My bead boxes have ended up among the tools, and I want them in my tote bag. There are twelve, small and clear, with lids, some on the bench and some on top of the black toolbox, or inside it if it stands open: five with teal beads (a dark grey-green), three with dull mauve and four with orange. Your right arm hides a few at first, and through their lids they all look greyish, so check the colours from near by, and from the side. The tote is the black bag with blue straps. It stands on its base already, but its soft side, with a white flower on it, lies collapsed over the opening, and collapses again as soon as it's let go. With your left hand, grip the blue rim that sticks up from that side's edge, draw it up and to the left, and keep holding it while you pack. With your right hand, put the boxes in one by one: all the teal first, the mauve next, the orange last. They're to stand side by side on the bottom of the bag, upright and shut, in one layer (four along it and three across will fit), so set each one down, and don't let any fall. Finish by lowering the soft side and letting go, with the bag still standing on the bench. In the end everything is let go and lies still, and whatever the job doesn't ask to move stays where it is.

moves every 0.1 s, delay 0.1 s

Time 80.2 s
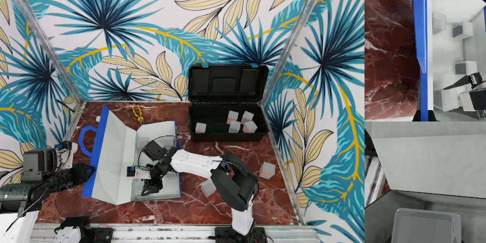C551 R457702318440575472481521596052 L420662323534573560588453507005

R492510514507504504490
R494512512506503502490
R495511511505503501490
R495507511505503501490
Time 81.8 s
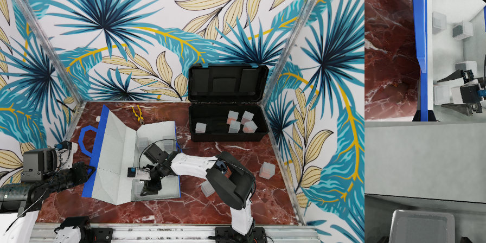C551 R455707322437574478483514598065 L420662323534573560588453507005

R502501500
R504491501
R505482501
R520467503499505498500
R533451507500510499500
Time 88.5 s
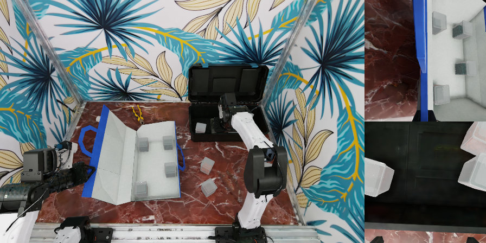C551 R549689389501591541600497504076 L420662323534573560588453507005

R542514529499520492500
R534511521499516493500
R530510517499514494500
R528509513498513494500
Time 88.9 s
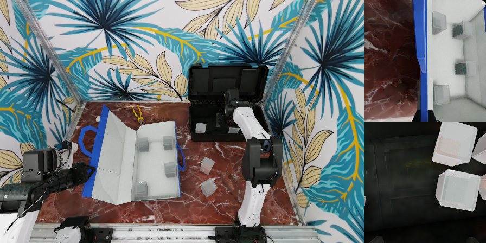C551 R557692397511590541599493488076 L420662323534573560588453507005

R528510514498512494500
R527511512497511494500
R524512508497510494500
R522511507497509495500
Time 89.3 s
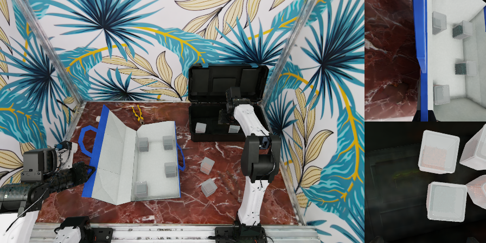C551 R561692401515590541598492481076 L420662323534573560588453507005

R521510506497508495500
R521509506497508495500
R521510506497508495500
R520510505497508495500
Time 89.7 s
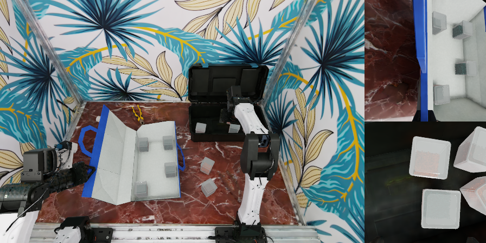C551 R564693404519590540597491476076 L420662323534573560588453507005

R518510503497507495500
R516509501497505495500
R514508500497504495500
R514508500497504496500
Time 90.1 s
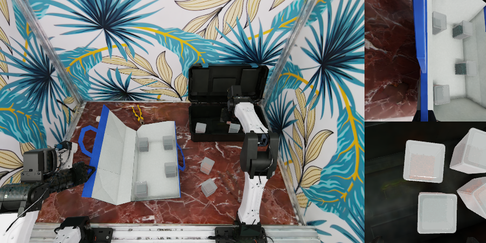C551 R565694404520590539596490473076 L420662323534573560588453507005

R514508500497504496500
R514508500497504496500
R512508500497503496500
R507505500498502497500
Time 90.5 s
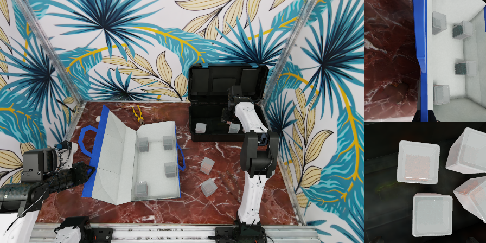C551 R567695405523590537595488472076 L420662323534573560588453507005

R503502500
hold
hold
hold
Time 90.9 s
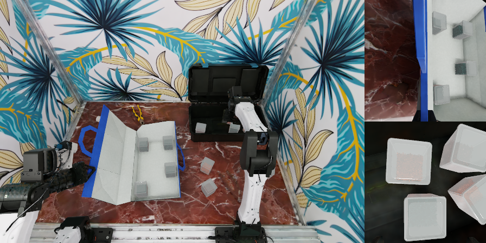C551 R569696404525590536594485471076 L420662323534573560588453507005

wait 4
R500502504501500501500
R501504507503500501500
R503512508
R505520509502499501500
R506529507
R507535505
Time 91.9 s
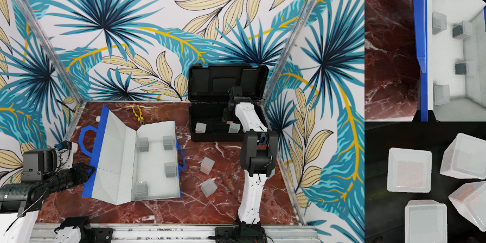C551 R570697407526589538594486469076 L420662323534573560588453507005

R505534503
R503529503499497501500
R502523503499497501500
R501520503499497501500
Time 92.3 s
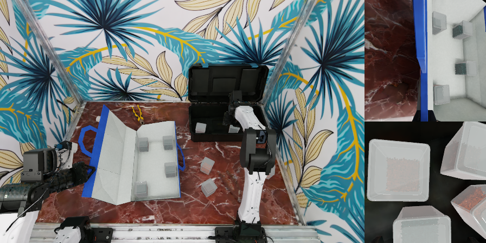C551 R572705407526589537594485469076 L420662323534573560588453507005

R501517501499498501500
R500515499498498501500
R500513498498498501492
R500512497498498501492
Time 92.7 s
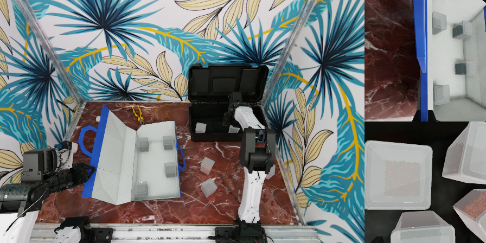C551 R572707408526589537594485469075 L420662323534573560588453507005

R500512497498498501495
R500511498498498501500
R500511498498498501500
R500510498
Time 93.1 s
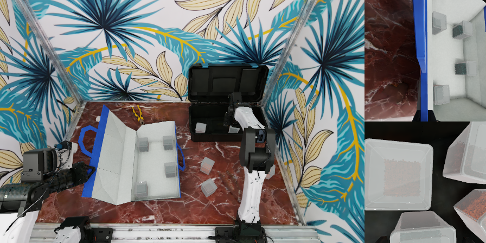C551 R572707408526589537594485470068 L420662323534573560588453507005

R499507498499498501472
R499503499500499501472
R499500500501499500485
R499500500501500500489
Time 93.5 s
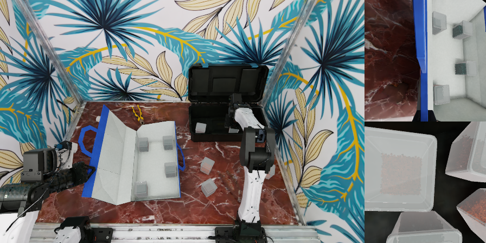C551 R572710408525590536595485471052 L420662323534573560588453507005

R499500500500500500489
R499500498499500500489
R499489497
R499479497
R499465498499493500490
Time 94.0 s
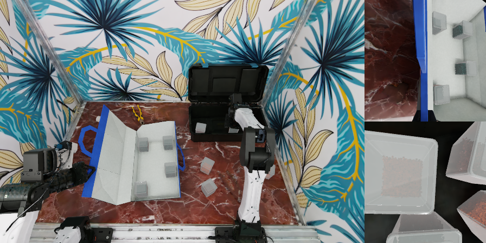C551 R572710408525590536595486471052 L420662323534573560588453507005

R499450499500486500490
R496443502503479500490
R494439502505474500490
R485438500506472500490
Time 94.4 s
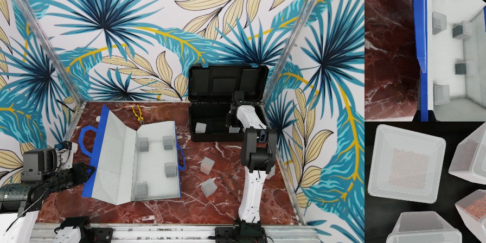C551 R572705406519592534598486484052 L420662323534573560588453507005

R478437500507470500490
R467441498508471500490
R460445495509472500490
R461451495509477500490
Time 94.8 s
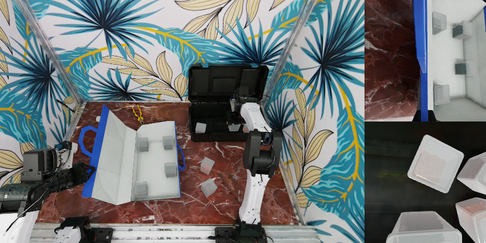C551 R568696405508592539599487509052 L420662323534573560588453507005

R455457492508478500490
R453463490507480501490
R451467488506480501490
R461468490506485501490
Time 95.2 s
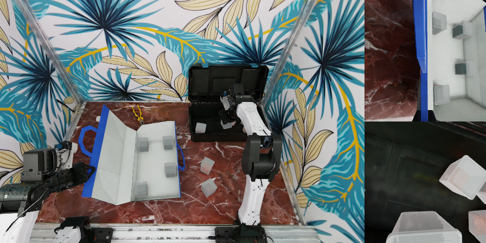C551 R556689403499590543595487529052 L420662323534573560588453507005

R461466490507485501490
R460465489508484501490
R454464488508483501490
R460465490508485502490
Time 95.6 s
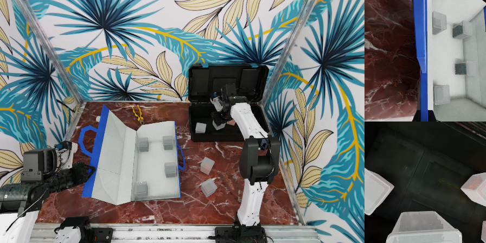C551 R545687401493590544589486543052 L420662323534573560588453507005

R459464491508485502490
R460465489507485502490
R456464487508483502490
R461465489507485502490
